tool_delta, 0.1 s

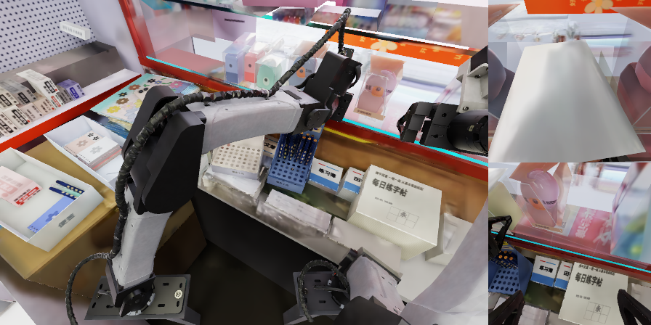R 346 245 299, 21 59 78, 97 0 -26, 93. L 232 301 490, 47 35 81, 86 0 -51, 57. Camera 454, 1 76 65, 100 -1 0

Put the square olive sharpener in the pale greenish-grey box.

R500500500500500500501 L507500473500500500495
